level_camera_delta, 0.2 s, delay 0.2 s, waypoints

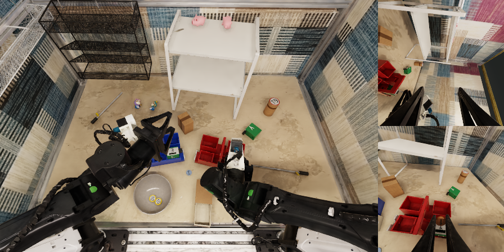R 148 603 257, 20 37 91, 98 -14 -16, 19. L -59 443 275, 57 6 82, -3 -99 10, 60. Camera 744, -1 86 52, 100 1 0

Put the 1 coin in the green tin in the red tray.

R508546486520510513495 L500500500500500500499
